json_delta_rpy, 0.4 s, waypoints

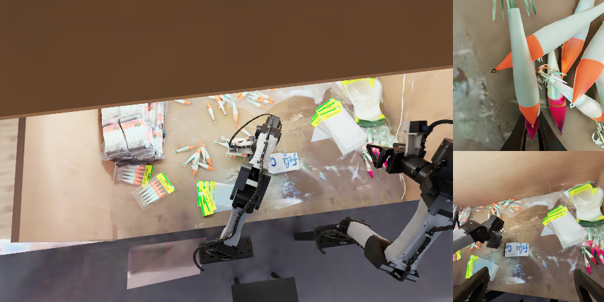R 232 -254 414, 72 20 -66, 1 -96 -28, 93. L 367 85 14, 4 29 -95, 99 -13 0, 14. Camera 37 226 1239, 28 -4 -96, -13 -99 0

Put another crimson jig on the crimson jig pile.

{"right": {"position": {"x": 0.2, "y": 0.2, "z": 0.1}, "rotation": {"roll": 0.1, "pitch": 0.0, "yaw": 0.1}}, "left": {"position": {"x": -2.7, "y": 0.5, "z": -0.8}, "rotation": {"roll": 0.1, "pitch": 0.5, "yaw": -0.7}, "grip": 0.04}}
